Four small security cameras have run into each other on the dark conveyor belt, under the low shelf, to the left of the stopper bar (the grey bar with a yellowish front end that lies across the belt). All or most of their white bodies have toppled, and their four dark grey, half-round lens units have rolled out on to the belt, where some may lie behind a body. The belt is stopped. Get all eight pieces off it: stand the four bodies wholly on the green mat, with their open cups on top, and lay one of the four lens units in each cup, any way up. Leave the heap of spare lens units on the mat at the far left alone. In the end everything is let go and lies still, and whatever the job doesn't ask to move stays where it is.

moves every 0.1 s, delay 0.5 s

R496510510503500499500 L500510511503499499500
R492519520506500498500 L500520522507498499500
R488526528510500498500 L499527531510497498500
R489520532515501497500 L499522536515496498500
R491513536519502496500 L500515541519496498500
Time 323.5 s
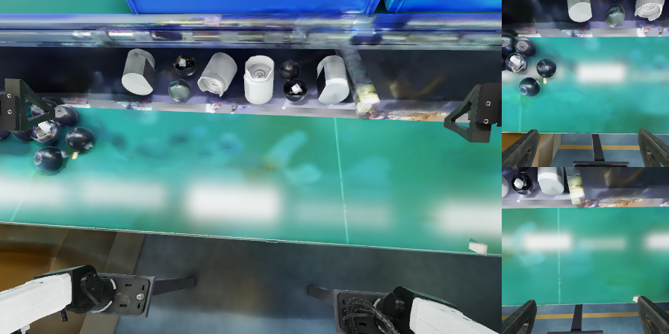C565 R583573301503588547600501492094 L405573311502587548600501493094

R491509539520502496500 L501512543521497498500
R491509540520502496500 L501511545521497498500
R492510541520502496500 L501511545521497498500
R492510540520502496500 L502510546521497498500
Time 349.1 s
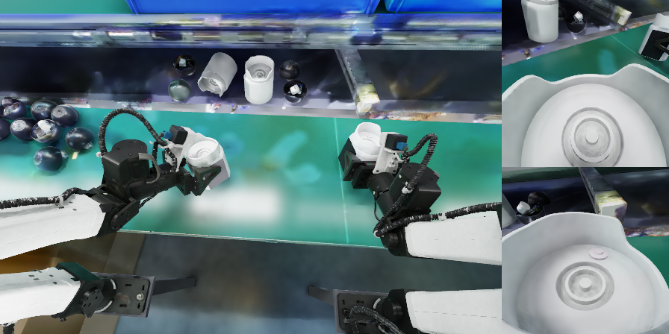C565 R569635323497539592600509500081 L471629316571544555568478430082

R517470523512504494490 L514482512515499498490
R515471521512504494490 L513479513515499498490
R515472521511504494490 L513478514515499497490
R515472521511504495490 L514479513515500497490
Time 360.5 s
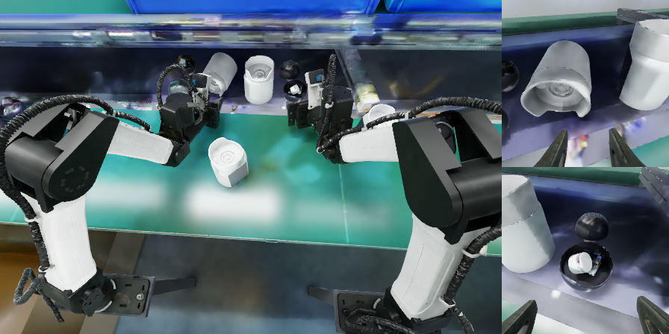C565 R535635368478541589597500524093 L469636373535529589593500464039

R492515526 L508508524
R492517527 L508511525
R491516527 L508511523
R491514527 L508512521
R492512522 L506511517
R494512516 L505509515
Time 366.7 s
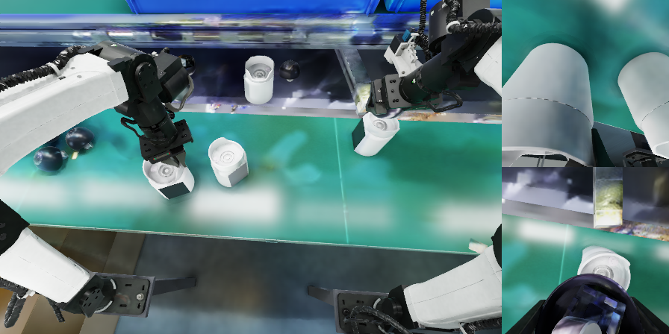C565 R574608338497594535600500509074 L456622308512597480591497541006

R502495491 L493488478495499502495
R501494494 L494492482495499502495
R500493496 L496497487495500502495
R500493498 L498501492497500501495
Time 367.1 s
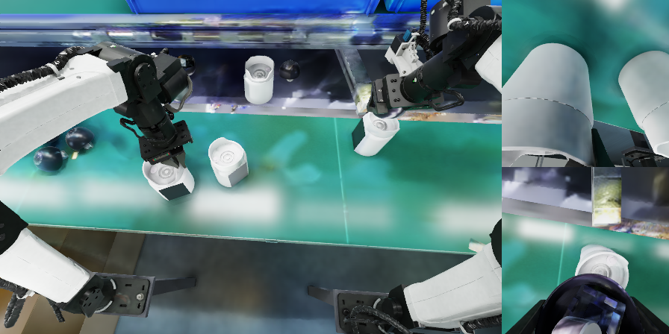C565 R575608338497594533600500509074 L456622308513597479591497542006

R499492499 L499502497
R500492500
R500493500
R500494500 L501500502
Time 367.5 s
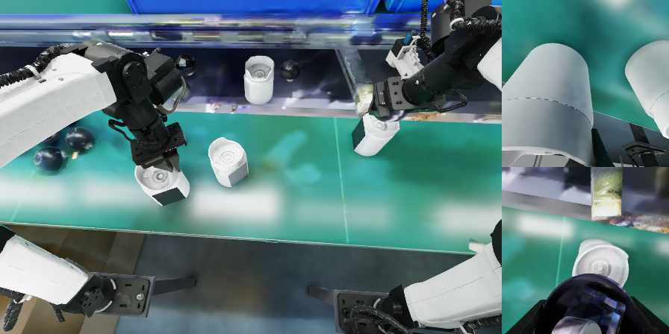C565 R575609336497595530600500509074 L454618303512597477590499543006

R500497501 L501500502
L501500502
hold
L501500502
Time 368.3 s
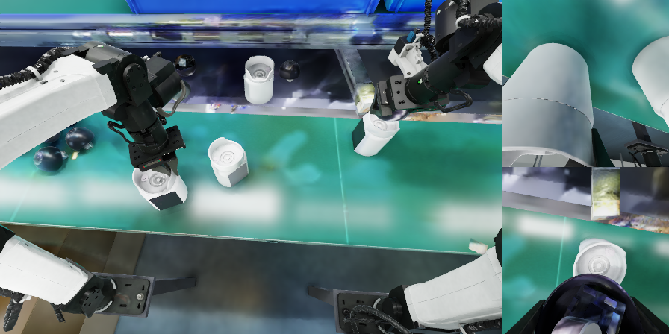C565 R575607335497595531600500509074 L453619302512596475590501543006

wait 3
R507505507 L501505501
R515509514 L502510501
R517517516 L502515500
R514530515 L502516499
R505538511496499501490 L502515500
R499539509497498501490 L503514500
R497538505497498501490 L503513500
R497537504497499501490 L502512500
R497531504 L502509500
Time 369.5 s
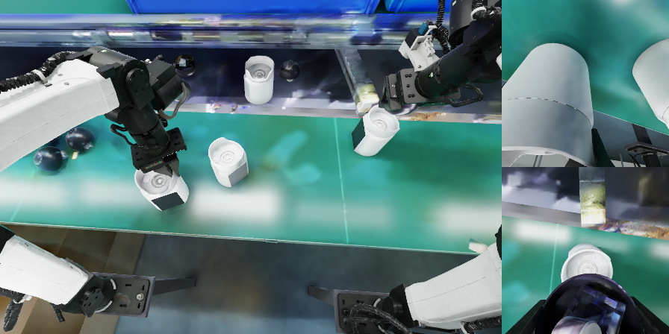C565 R580606338499594534600499507074 L453621302512596475590500543006

R497526504 L502507499
R497523503 L501506499
R497522503497499501490 L501505498
R497522501497499502520 L501505498498500501533
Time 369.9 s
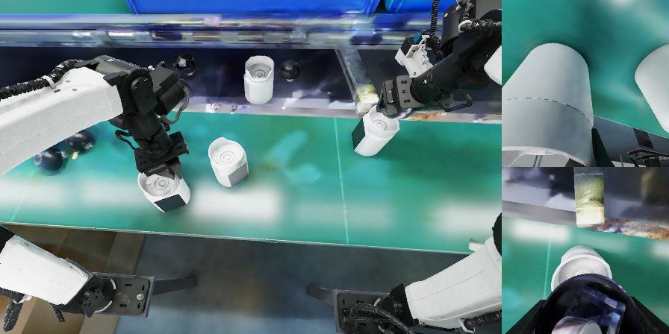C565 R581611339499594533600498507074 L453624302512596476590500543006

R497520501497499502520 L501505497498500501533
R497513500498499501518 L501505498498500501523
R497505501 L500505498
R497502500 L500505499
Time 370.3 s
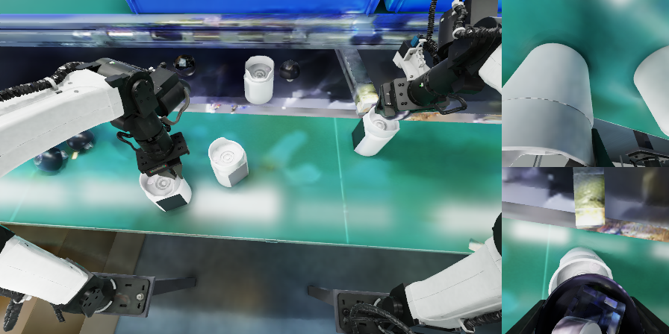C565 R581613340499594534600498507074 L454625302513596477590499543006

R498501499 L499505499
R499487496 L499491500
R500472493 L499477501
R495460495501499501500 L495466505502501501540
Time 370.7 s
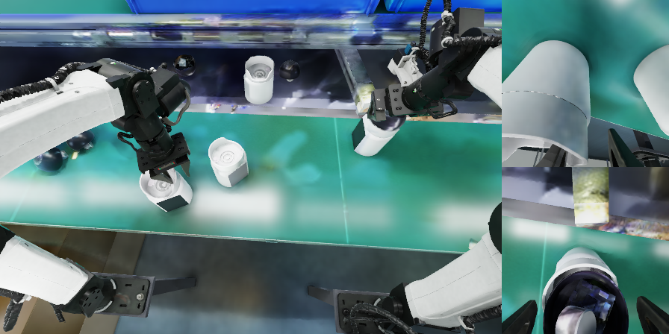C565 R582618340499595532600499507093 L454625302513596476590499543038

R489452498503498501500 L491459509505501500540
R477463503506496501500 L478468512510503501536
R466474507509495501500 L467475516516505501517
R458481512512494502500 L459479523522507501509
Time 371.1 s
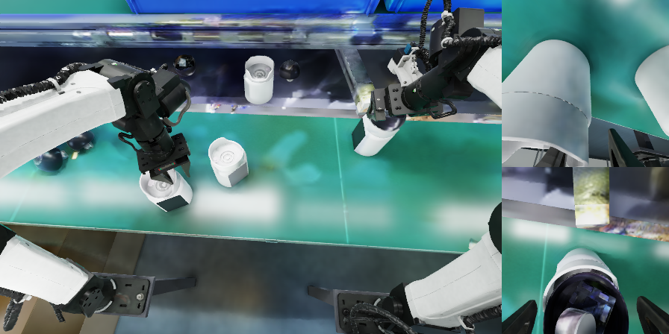C565 R581617340498595532600499508093 L454625302512596476590500543038

R458479519516495502500 L457483527526509502500
R461475523520497502500 L463489534529511503500
R463470527523498502500 L468493540530512503500
R462469527525499503500 L473496547531513504500
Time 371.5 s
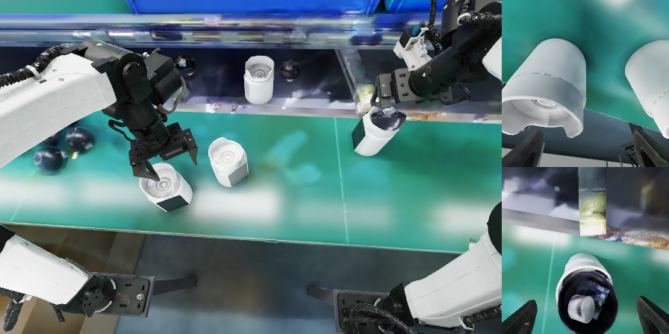C565 R579609343497593536599499510093 L453618304513597479590497543089

R462469528527500503500 L477497552533513505500
R463472528528501503500 L482498556533513506500
R463472528530503504500 L485497559534513506500
R464472528532505504500 L488495562534512507500
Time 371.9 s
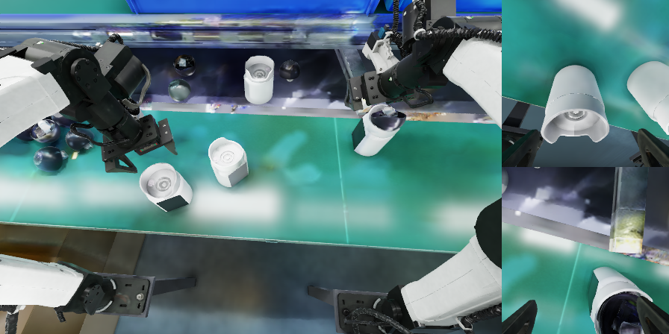C565 R564612347492590542598499520093 L442615309514599496591489539093

R464470528534506505500 L489494563535511507500
R465468528535507506500 L491492564535511507500
R465466529537509507500 L492493565534511507500
R466467528538510508500 L493492566533510508500
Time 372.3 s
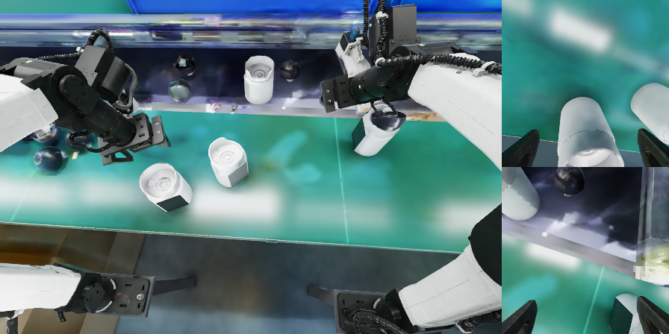C565 R550614352487582555597498526093 L436619318513598514595484527093

R466472526537511509500 L494495567533510508500
R467481524536512509500 L495498565532509508500
R469489522534512510500 L494497564531509508500
R470491519534512510500 L495493566532508508500
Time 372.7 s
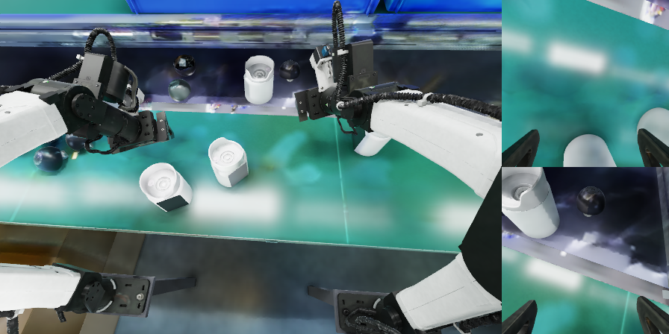C565 R537620355484570570596495526093 L435624330512593534598482513093

R471485518535512512500 L495490566533508508500
R483475515529511511500 L495485552528506507500
R486472513527511511500 L494483548526505506500
R488468513526510511500 L494481546525504506500
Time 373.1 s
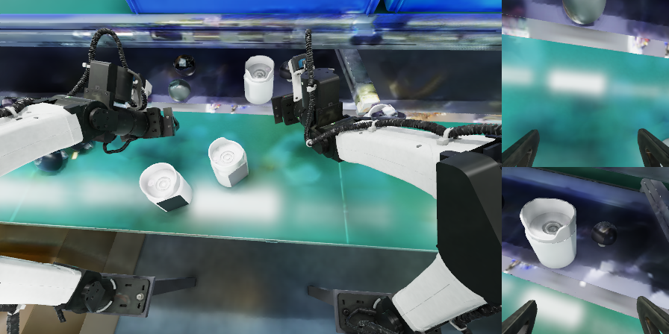C565 R523621359484547587597492522093 L435629343514585551599484499093

R486473513525510510500 L494484545524504505500
R489476510520508508500 L494485537520503505500
R491473511517507507500 L495483534518502504500
R495470514516506507500 L495481532516501503500
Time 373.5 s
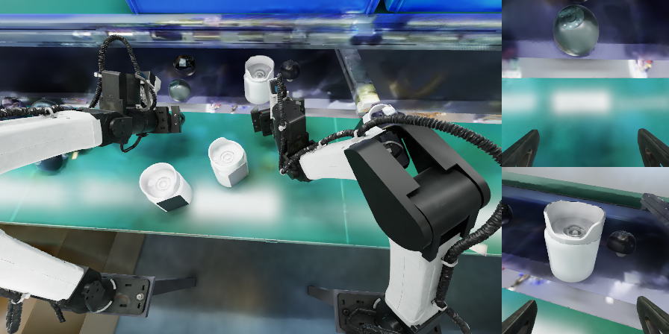C565 R512629362486528595598491517093 L436635354516575564599489489093

R497472516514506507500 L495483531515501503500
R497479513511505506500 L495481530514500502500
R497483511509505505500 L496477532515500502500
R497484510509504504500 L496474533516500502500
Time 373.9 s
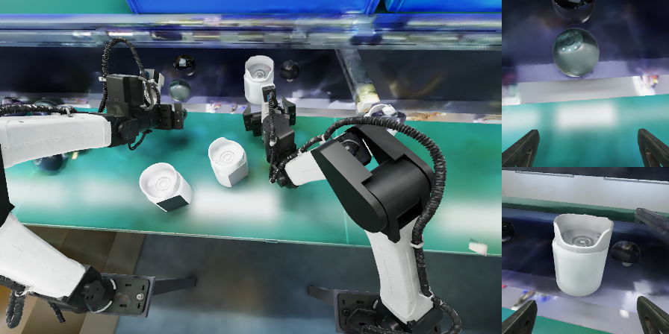C565 R507631364489514598599494512093 L436637361516569570599493484093

R496484510509504504500 L496473535516501502500
R496485509508504504500 L496473533515500502500
R498484507507504504500 L496472531515500502500
R499484504506504503500 L496471528514500501500
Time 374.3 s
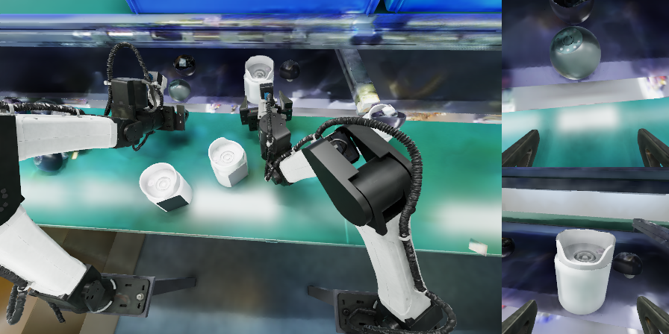C565 R505628367491505600600496509093 L436640363516568572598495483093

R500484503506503503500 L496471526514500501500
R500484503505503503500 L496471525513500501500
R499485503505503504500 L496472525513500501500
R500485503505503504500 L495472525513500501500
